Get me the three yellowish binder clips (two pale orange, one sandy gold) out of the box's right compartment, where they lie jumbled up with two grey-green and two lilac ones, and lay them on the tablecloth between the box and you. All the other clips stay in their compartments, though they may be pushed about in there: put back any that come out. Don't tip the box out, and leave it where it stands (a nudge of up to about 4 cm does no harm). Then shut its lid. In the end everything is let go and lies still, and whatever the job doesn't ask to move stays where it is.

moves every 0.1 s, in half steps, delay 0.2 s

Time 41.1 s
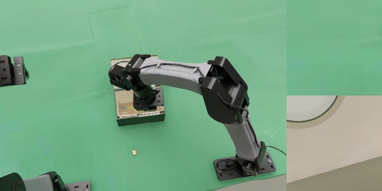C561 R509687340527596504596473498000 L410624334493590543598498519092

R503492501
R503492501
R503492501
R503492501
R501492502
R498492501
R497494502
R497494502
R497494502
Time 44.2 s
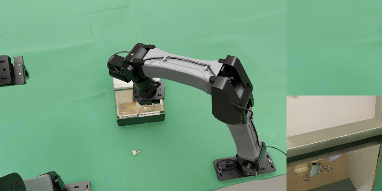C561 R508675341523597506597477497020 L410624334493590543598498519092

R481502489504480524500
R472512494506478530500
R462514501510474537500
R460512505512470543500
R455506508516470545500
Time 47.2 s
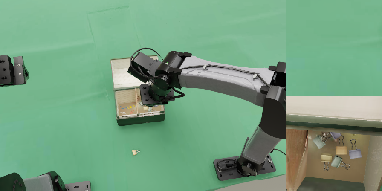C561 R506671340487597519598510519020 L410624334493590543598498519092

R488502501
R488502501
R488502501
R488502501
R480514506499496503508
R470526513501494502508
R486532526502496484500
R504540538505496468500
R509546547505496461500
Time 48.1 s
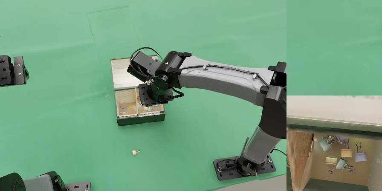C561 R505671340485597519597511521027 L410624334493590543598498519092

R521548546506496458500
R524562537506496465500
R523576528504498473500
R522572519504498481500
R522572514503498486500
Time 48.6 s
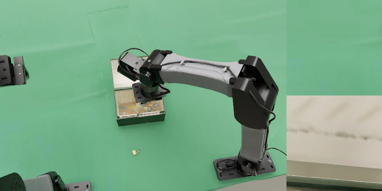C561 R503679347498598520597497523027 L410624334493590543598498519092

R516564513504500488500
R511554512503500491500
R508546512503500491500
R511542509502500489500
R513542508502500489500
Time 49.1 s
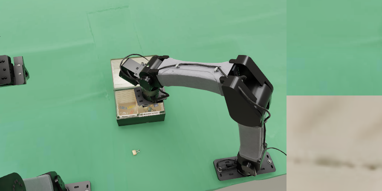C561 R505687348501598520597494524027 L410624334493590543598498519092

R514542507502500489500
R516544506501500487500
R516544506501500487500
R516546506501500487500
R519546507501502487500
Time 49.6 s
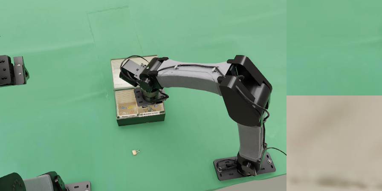C561 R504689348500598520597495525027 L410624334493590543598498519092

R518546505501502487500
R518548505501502487500
R519548507501502487500
R519548507501502487500
R516532502500502493500
R511514498498502497500
R511516498
R512516497
R512516497
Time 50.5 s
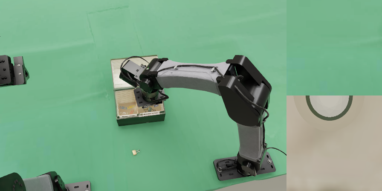C561 R504689348500598520597495525027 L410624334493590543598498519092

R511516498
R512516497
R512516497
R512516497
R512518497
R512516497
R511516498
R511516498
R512516497497502495495
R511516498497502495495
R509516496497502495494
R507516496498502497494
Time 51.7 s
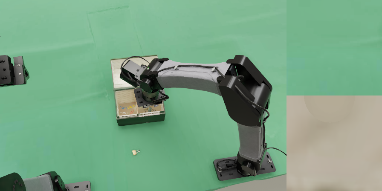C561 R505689348500598520597495524024 L410624334493590543598498519092

R507516496498502497494
R507516496498502497494
R507516496498500497494
R504512499498502497495
R503510501499502498495
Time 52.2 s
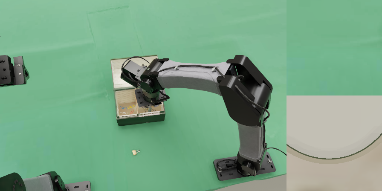C561 R505690348500598520597495524014 L410624334493590543598498519092

R503510501499502498495
R503510501499502498495
R503510501501500497507
R504504499
R504496499498502497500
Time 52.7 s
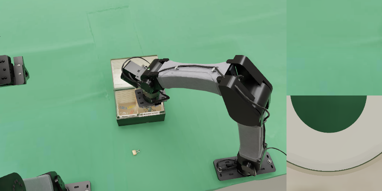C561 R505690348501598520597495524012 L410624334493590543598498519092

R498482501499502498500
R492468506501502502500
R494450506503502501500
R499434506504504499500
R510422486508502497500
R521412469513502494500
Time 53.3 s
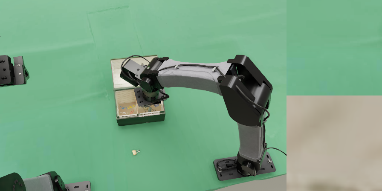C561 R505688348500598520597495524012 L410624334493590543598498519092

R522410461519502499500
R518416455524502503500
R518442466518502502500
R520464479513504498500
R518482495508506494500
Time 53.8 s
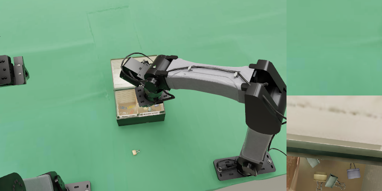C561 R505675343496596526597497525012 L410624334493590543598498519092

R518490498507506493500
R515490497506504494500
R512490497506504494500
R512490497506502494500
R514490496506502494500
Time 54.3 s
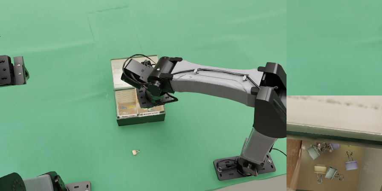C561 R506673342496596529597497524012 L410624334493590543598498519092

R512490497506502494500
R514490496506502494500
R512490497506502494500
R511490495506502494500
R511490495504502495500
R511490495504502495500
R511490495504502495500
R511490495504502495500
R511490495504502495500
R509490496504502495500
R508490497
R506490501
R502490503
R499490503
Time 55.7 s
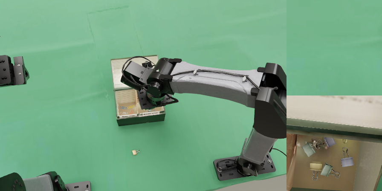C561 R507673341498596529597494523012 L410624334493590543598498519092

R499490503
R499490503
R499490503
R499490503
R499492503
R497492502
R498494501
R498494501
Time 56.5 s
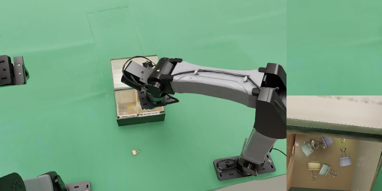C561 R508672341499595530597494523012 L410624334493590543598498519092

R499490496
R502484492506500501500
R503482464506500501500
R505482439507500500500
R498498422509500503500
R492514419510504508500
R491520439508506509500
R487532448509508511500
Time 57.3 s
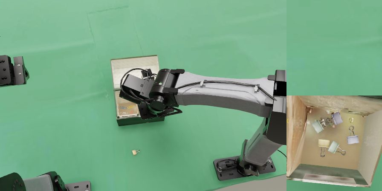C561 R507670330497594533596494526012 L410624334493590543598498519092

R485538452509510511500
R484544448509508511500
R484552448508508509500
R485562452509508506500
R487570456508508502500
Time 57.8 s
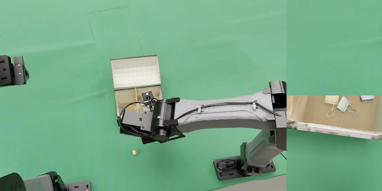C561 R508677315497593537596493526012 L410624334493590543598498519092

R490578463507506500500
R492580474506506501500
R492558488505506504500
R487550499505506504500
R488548503504504502500
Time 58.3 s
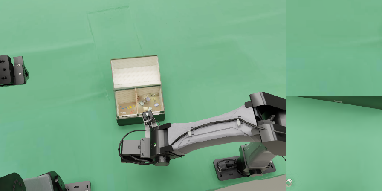C561 R508688306497592539597493525012 L410624334493590543598498519092

R493544504
R497542502
R495538503
R495540503
R499542503
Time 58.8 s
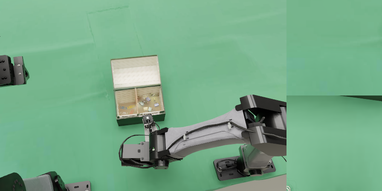C561 R507692306495591540597495523012 L410624334493590543598498519092

R499538503
R499534503
R498530504
R501528504
R505518504502500499500
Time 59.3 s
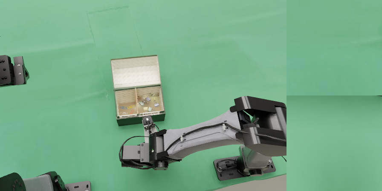C561 R507695306495591540597495523012 L410624334493590543598498519092

R508508502
R507506503
hold
hold
hold
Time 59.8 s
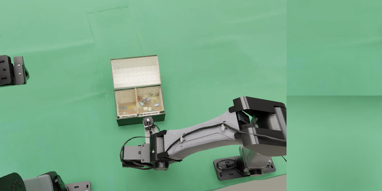C561 R507696306495591540597495523012 L410624334493590543598498519092

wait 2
R499504506501502502515
R494506509502502503515
R493506507502502503509
R492504506
R498494504
R501484504499502498500
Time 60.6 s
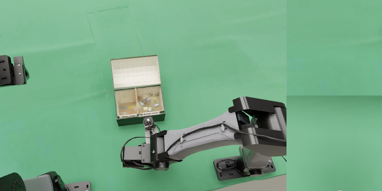C561 R507696306495591541597495523026 L410624334493590543598498519092

R496466505500502500500
R489446502499500503500
R489416498494498502500
R491394494489494502500
R501380497486490500500
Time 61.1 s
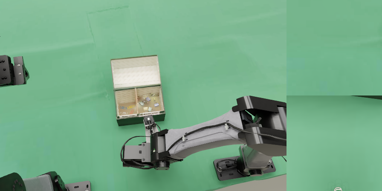C561 R507693306495591541597496523026 L410624334493590543598498519092

R510378501483486497500
R504398528481480501500
R493416548479472504500
R490458564478468503500
R481486568478462500500
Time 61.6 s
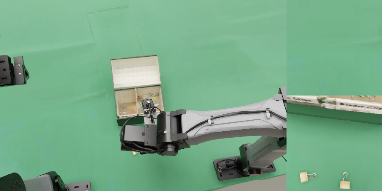C561 R505670310486592537597504526026 L410624334493590543598498519092

R473506564478458500500
R465504541481464503500
R458502538482464509500
R458502538483466511500
R459500539484468513500
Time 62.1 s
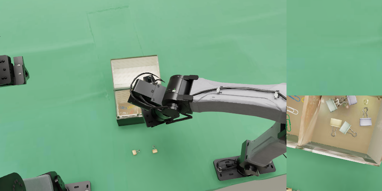C561 R508668325486595527593504536026 L410624334493590543598498519092

R458498542486474514500
R457496533487474513500
R459496518489478512500
R461498514489480512500
R466502513489480512500
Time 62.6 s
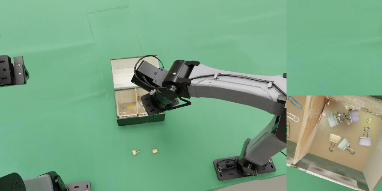C561 R507669333482597519589508545026 L410624334493590543598498519092

R466504518489482512500
R467504519489482512500
R463500517489484512500
R466498511491484511500
R472498504492486510500
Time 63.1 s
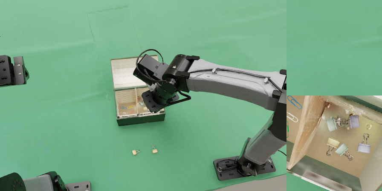C561 R508670335481597514586510550026 L410624334493590543598498519092

R474500501494488509500
R474500501494490509500
R475500502494492509500
R475500502494492509500
R475500502494494509500
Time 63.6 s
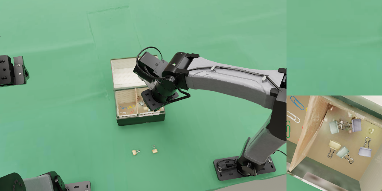C561 R507670336480597512584511553026 L410624334493590543598498519092

R475500502494494509500
R475500502494494509500
R475500502494494509500
R475500502494494509500
R475500502494494509500
R476500504494494509500
R479498504496496508500
R485496503499498506500
R488494503
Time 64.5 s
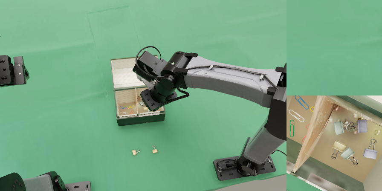C561 R506671336479597509583513554026 L410624334493590543598498519092

R489494502
R489494502
R489496502
R489496502
R489496502
R489496502
R489496502
R489496502
R489496502
R491496501
R494498502
hold
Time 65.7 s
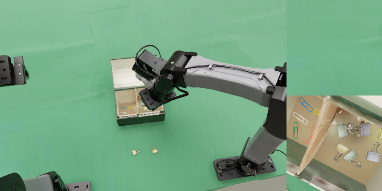C561 R505670336477597509583515554026 L410624334493590543598498519092

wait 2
R497500502498502501505
R496502505498506504505
R498508518498518501500
R499514532502528499500
R502528542501538497500
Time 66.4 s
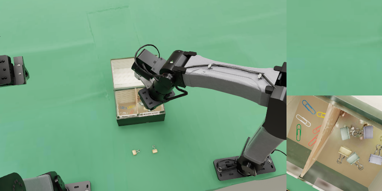C561 R504670337476597509583516554030 L410624334493590543598498519092

R503536548501542497500
R509550539502538496500
R514562529503530493500
R512564514503520493500
R515568504502514492500
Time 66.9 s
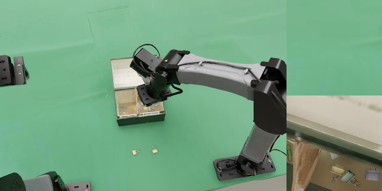C561 R502676343477597510590517540030 L410624334493590543598498519092

R513560501502510492500
R509548499503508493500
R509538499503508493500
R512534497503508493500
R514532493502506492500
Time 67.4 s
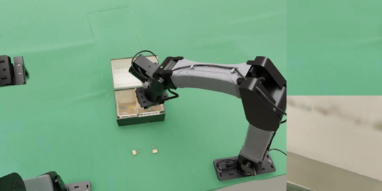C561 R501684344477597511592517536030 L410624334493590543598498519092

R518532491501506490500
R518534491501506490500
R519534489501506490500
R521536491501506490500
R522536490501506490500
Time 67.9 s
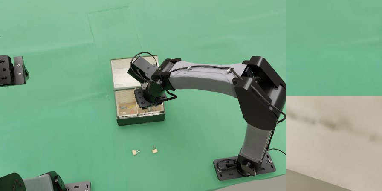C561 R500686344476597511592518536030 L410624334493590543598498519092

R521534491501506490500
R521534491501504490500
R521530491501504490500
R519528489501504490500
R511516495499502496500
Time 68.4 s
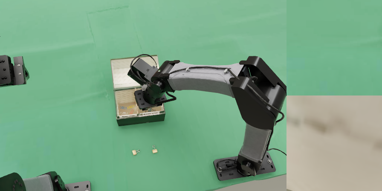C561 R500689344477597511592518535030 L410624334493590543598498519092

R504506499498500501500
R504506499
R503508498
R502508496
R502508496
R502508496
R503508498
R503508498
R502508496
R502508496
R502508496
R503506498
R503508498
R504508495
R504506495
R505506497
R505506497
R505506497
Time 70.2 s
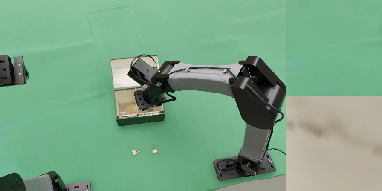C561 R500689344476596512592518535030 L410624334493590543598498519092

R505506497
R505506497
R504506495
R505504497
R505504497
R505504497
R505504497
R505504497
R514504488497502492500
R522504483495504489500
R523494477496504491500
R524484474499504491500
R522484476501504494500
R516486477504504495500
R513498484504506495500
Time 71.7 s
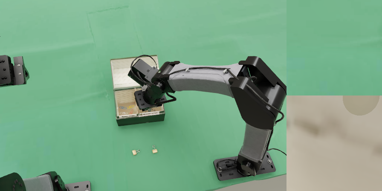C561 R500689344476596512592519536030 L410624334493590543598498519092

R513506491501506494500
R513510491500506493500
R513516491500506493500
R516520492499506491500
R509514496498504494500
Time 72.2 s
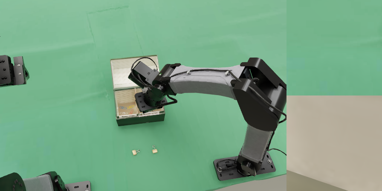C561 R500689342476596512591518536030 L410624334493590543598498519092

R504508502496502498500
R504508502
R504508502
R502508499
R503508498
R503508498
R503508498
R503508498
R504508499
R503508498498502497495
R502508499498502497495
R503508498498502497494
R504508499498502497494
R504508499498502497494
R504506499498502497494
R506506498498502497494
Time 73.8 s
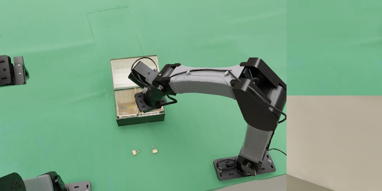C561 R500689342476596512591519536021 L410624334493590543598498519092

R506506498498502497494
R506506498498502497495
R506506498498502497495
R508502497498502497507
R508496497
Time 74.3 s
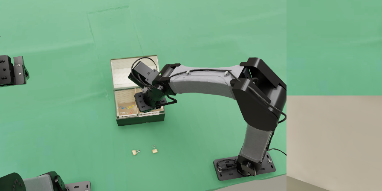C561 R500690342475596512591519536018 L410624334493590543598498519092

R509478496
R511460495499502498500
R511450495
R509438496
R508418494
R506402494501506502500
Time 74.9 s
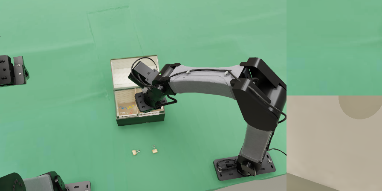C561 R500689342476597511592518536018 L410624334493590543598498519092

R506392484504504502500
R511394473504504499500
R518416469
R518436469
R519448478
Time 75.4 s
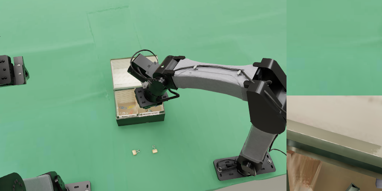C561 R500679340476597510591519536018 L410624334493590543598498519092

R521452481
R522452478
R517454479502502499500
R512460485
R511464491
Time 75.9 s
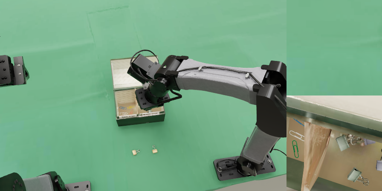C561 R501675337477597510592518536018 L410624334493590543598498519092

R507466493
R507464493
R506464494
R506464494
R506464494
R506464494
R506464494
R503464498505502504500
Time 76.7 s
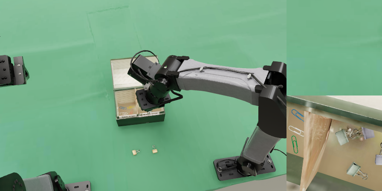C561 R502675336478597509592517536018 L410624334493590543598498519092

R501470502505502504500
R501484504
R502496506
R502498506
R501498504
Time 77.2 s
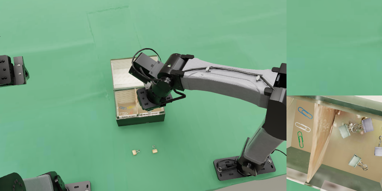C561 R502671335476597510592519536018 L410624334493590543598498519092

R501498504
R499498506
R499498506
R501498504
R499498506
R502498506
R500498507
R501498504
R501498504
R501498504
R500498507
R499492513507504500500
R495488518511506502500
R499488510519508504500
R505488497527512504500
R516488470537516504500
R528494452544522504500
R534504446547526505500
